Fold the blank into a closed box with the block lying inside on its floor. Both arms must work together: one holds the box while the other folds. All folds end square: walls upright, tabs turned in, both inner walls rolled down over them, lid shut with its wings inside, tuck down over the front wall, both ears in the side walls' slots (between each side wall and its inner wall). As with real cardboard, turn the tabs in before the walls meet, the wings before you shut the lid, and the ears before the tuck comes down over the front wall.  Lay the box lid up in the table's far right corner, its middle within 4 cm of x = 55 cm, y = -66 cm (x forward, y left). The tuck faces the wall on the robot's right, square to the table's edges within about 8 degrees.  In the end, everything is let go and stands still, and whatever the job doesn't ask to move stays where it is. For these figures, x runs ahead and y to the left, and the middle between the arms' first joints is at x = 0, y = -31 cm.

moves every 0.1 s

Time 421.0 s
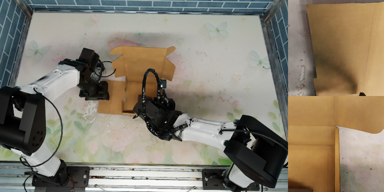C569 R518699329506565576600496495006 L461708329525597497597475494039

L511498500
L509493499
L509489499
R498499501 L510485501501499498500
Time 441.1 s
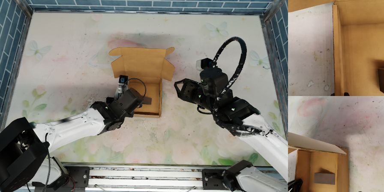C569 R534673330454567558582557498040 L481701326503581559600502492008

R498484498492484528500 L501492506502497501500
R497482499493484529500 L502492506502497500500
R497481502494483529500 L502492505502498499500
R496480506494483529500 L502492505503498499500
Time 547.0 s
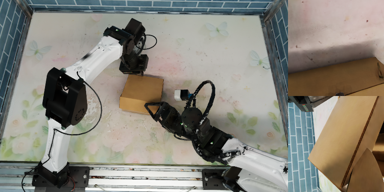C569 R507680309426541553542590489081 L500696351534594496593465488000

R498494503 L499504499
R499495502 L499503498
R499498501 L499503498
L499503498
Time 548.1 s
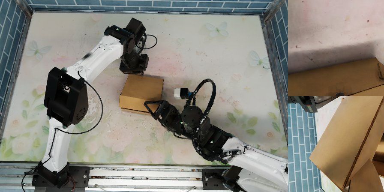C569 R506678310425540553541591489081 L500696350533594494594467489000

L493456503
L487449510504497496500
L481446518508493493500
L469450517511489490500
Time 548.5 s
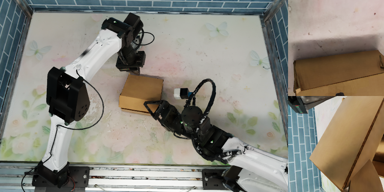C569 R506678310425540553541591489081 L495692350530595489595469494000

L464446516514486486500
L467442515517486484500
L472440516521486482500
L474444514522486482500
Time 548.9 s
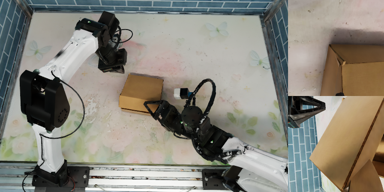C569 R506678310425540553541591489081 L482687349535593494594465507000

L474450509521486483500
L477452504522484483500
L479454499524483483500
L487455501523486484500
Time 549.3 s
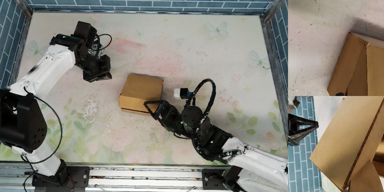C569 R506678310425540553541591489081 L469685341543590505588457521000

L492457499524486484500
L494460497524485484500
L493465490522485485500
L493463490523485485500
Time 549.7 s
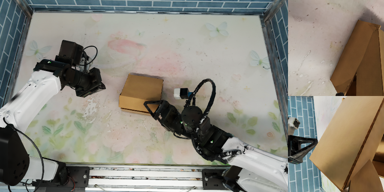C569 R506678310425540553541591489081 L464685330548586518580449531000

L493463491524484485500
L493466487524484485500
L495467485523483485500
L499468485524482484500
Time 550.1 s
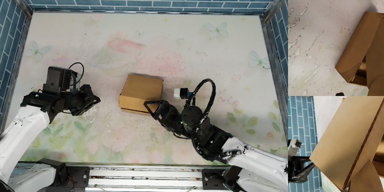C569 R506678310425540553541591489081 L461685318551580532569440539000

L501468493523484486500
L506470495523482486500
L511470497523479485500
L514472494523476483500
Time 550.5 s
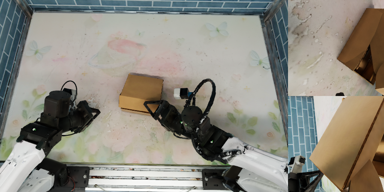C569 R506678310425540553541591489081 L462688307551572546558431543000

L514470496523473481500
L515466504522472481500
L516462510521471480500
L522463517519472480500
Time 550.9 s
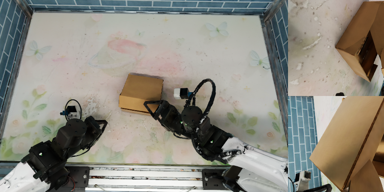C569 R506678310425540553541591489081 L469690300548564560549424543000

L528464521519474479500
L534464528518476479500
L536461532517478477500
L533454532517481475500
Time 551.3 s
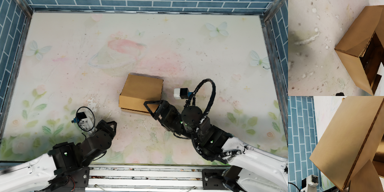C569 R506678310425540553541591489081 L476696302535563569545423546000

L530453524517486473500
L529453516516489473500
L525461510514492476500
L520468507512493479500
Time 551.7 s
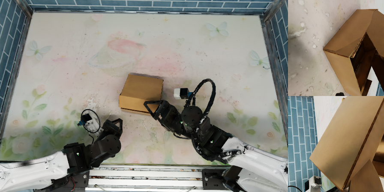C569 R506678310425540553541591489081 L481695303534555576535417544000

L516471507510494480500
L514472506509494481500
L514472506508495482500
L514473505508496483500
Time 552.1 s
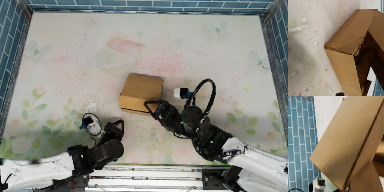C569 R506678310425540553541591489081 L482697303533552579532415543000

L514475504508496483500
L514474504507496484500
L513472505507497484500
L512469507507497484500
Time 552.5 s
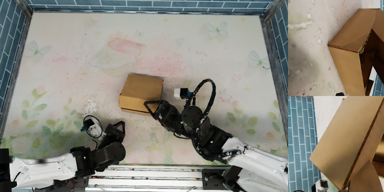C569 R506678310425540553541591489081 L482698302533551580530414542000

L512469507507497484500
L511470507506498485500
L511471506506498486500
L510474505505499487500
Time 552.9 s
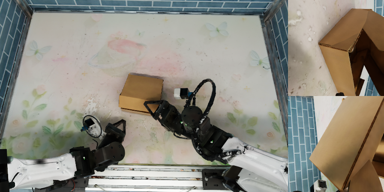C569 R506678310425540553541591489081 L484695303535546582524411540000

L508480504504499490500
L506488502502500494500
L504494501501500497500
L502497501
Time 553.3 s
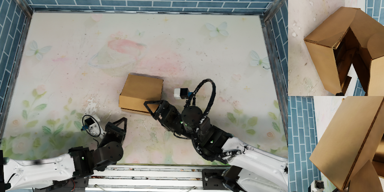C569 R506678310425540553541591489081 L485691304537542583518409538000

L502498500
hold
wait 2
L508499507
L516498514
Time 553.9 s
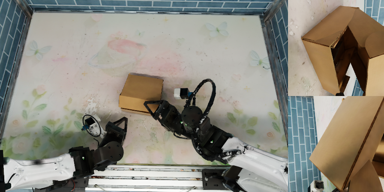C569 R506678310425540553541591489081 L486690304537541583517409537000

L520500519
L520502522
L515504520
L513505518500503501500
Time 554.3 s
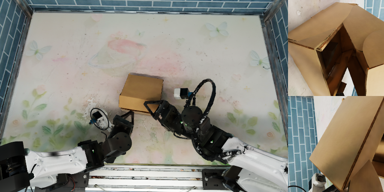C569 R506678310425540553541591489081 L491691311536542584516409538000

L511506516500503501500
L510507516500503501500
L508508513500503501500
L506508511500503500500
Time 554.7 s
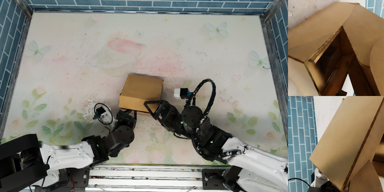C569 R506678310425540553541591489081 L493693315536542583516409539000

L505508509500503500500
L505509509501503500500
L504507506
L502505504
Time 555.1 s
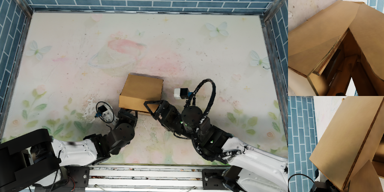C569 R506678310425540553541591489081 L494695317537541583516409538000

R500496501 L501503502
R499492503 L499505502
R498486505 L497507501499502502500
R497478508 L496508501499502503500
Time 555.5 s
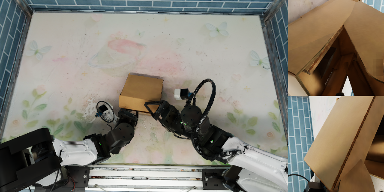C569 R507679310427543552543589487081 L495694317538540583514408537000

R495471511502500502500 L496509500499502503500
R495469511503500503500 L496508500499502503500
R496469511502499503500 L496509499499501504500
R496466512503499503500 L496510499499501504500
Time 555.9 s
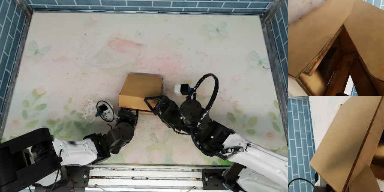C569 R507676313428545553544589486081 L495694318538539583514408537000

R496464513503499504500 L496509499499501504500
R496464512504498504500 L496507499499501503500
R496470508503498504500 L498503500
R496472507504498504500 L499503499
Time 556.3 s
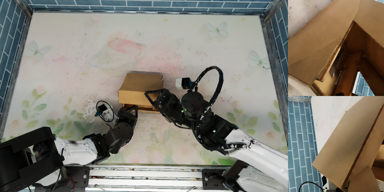C569 R507672316428545553545588485081 L494696318538541583517409537000

R494472506504498505500 L500502499
R494471508504498505500 L499502499
R494469509504499505500 L499502499
R494470510504499505500
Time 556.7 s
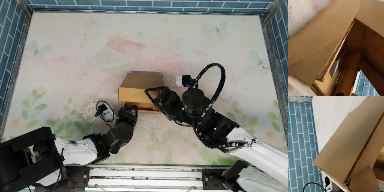C569 R507669318428545553545588485081 L494696317538541583517409537000

R494471509504498505500
R494475508504498505500
R494478506504498504500
R493480504503498504500
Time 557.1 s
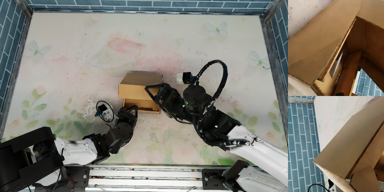C569 R508667319428545553544588486081 L494696317538541583517409537000

R493480503503498504500
R493480504504498504500
R494479504504498505500
R494481503504498505500
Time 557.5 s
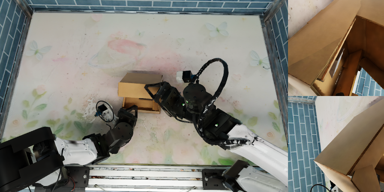C569 R507666320428544553544589487081 L494696317538541583517409537000

R495486501503499504500
R496490500502499503500
R497492500
R499494501
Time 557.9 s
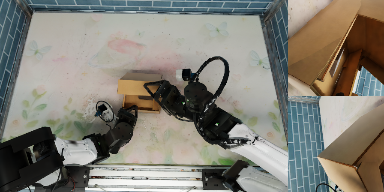C569 R506664320426542553542590488081 L494696318538541583517409537000

R499496501
hold
hold
hold
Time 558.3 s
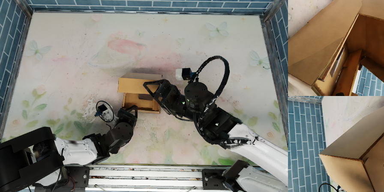C569 R506662321426540553541591489081 L494696317538541583518409537000

hold
hold
hold
hold
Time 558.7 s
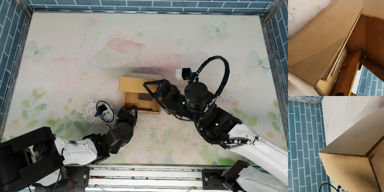C569 R506662321426540553541591489081 L494697317538542583518409538000

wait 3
L496495494
L491491488
L489483484501500498514
L490475485502500497508
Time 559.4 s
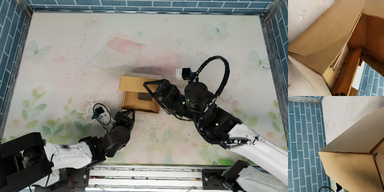C569 R506662321426540553541591489081 L492695313539543581520410538006

L496460489506503495524
L499450492509505493517
L503447496512509492521
L507449499515513493510
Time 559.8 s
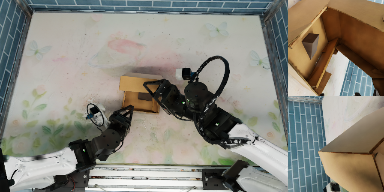C569 R506662321426540553541591489081 L491683311546534582514406531030

L508454500517517493513
L508453503519519490508
L507451504520519487511
L509449503520519486507
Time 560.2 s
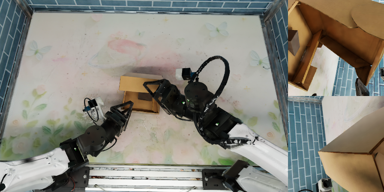C569 R506662321426540553541591489081 L491676312560522577513403518047

L511454507519517487505
L512459512517515487500
L515464515516513489500
L517463514515512489500
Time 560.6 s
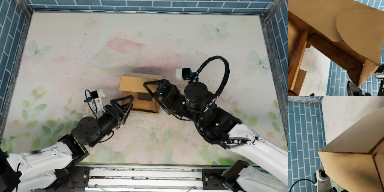C569 R506662321426540553541591489081 L492674316569515571510401512049

L516457509515509488500
L514457510515507488500
L509463511515505489500
L506470513513503491500
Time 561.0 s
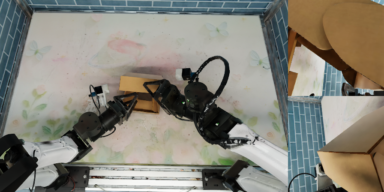C569 R506662321426540553541590489081 L496674319574510567507401508049

L505470512512503491500
L505467511513503491500
L504467512513502491500
L504470513513502491500
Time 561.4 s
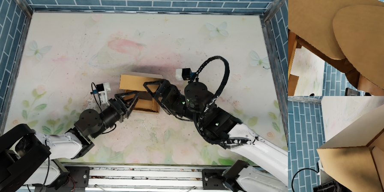C569 R506662321426540553541590489081 L496675321576508565505400506049

L503470512512502492500
L503469509512501492500
L502467506512501492500
L502468505511500493500
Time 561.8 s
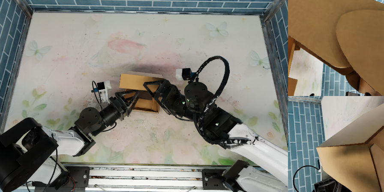C569 R506662321426540553541590489081 L497675322576506564504400505049

L502469505510500493500
L502469505510500494500
L501472505509500494500
L500478503508500495500
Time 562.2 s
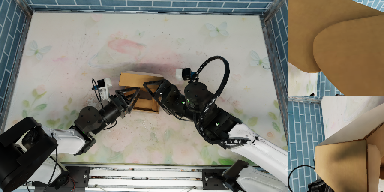C569 R506662321426540553541590489081 L498671323577501564501400500050

L499485501505500497500
L499492500503500498500
L500497500
hold
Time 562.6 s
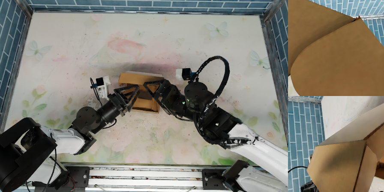C569 R506662321426540553541590489081 L497666323576495564498400495050

L500502500
L500503500
L500503500
L500503500
L500503500
L500503500
L500503500
L500503500
R511502495 L497504495
R521504489 L493504489
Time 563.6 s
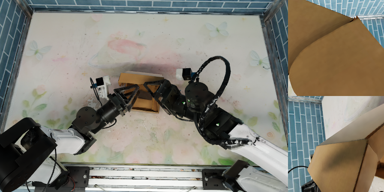C569 R506662320426540554541591489081 L497666323577494564497400495050

R531508484 L490505484
R536516482 L488505480
R535521481497498497500 L491504482498500500500
R533523480497496496500 L494505486496500500500
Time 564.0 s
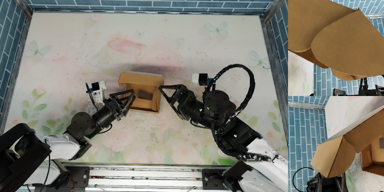C569 R519660316427536558538592490081 L494667319577495564498400495050

R527528484496495492500 L497506490491500501500
R523533488495493489500 L500513493486500502500
R518545495493492482489 L500515494481501504500
R517554498492491476489 L501517496478501505500
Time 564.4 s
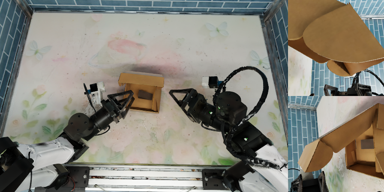C569 R527666315430544556547588489074 L493665317577499564497400502050

R513556502492490473485 L502512497477501505500
R511549505494489474491 L503511497476502505500
R503535509496491479490 L502512495474502506500
R497524511499492484494 L502512494473503507500
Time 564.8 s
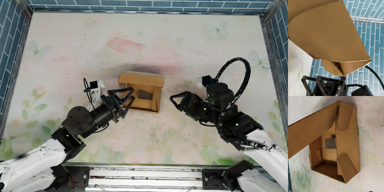C569 R530679317438563547565574486061 L494661317578508563498401514050

R487521513500494488492 L501509494474502506500
R480522513500496490495 L500507495475501506500
R475523512500497491492 L499507497480501506500
R473521514501498493494 L498504499485500505500
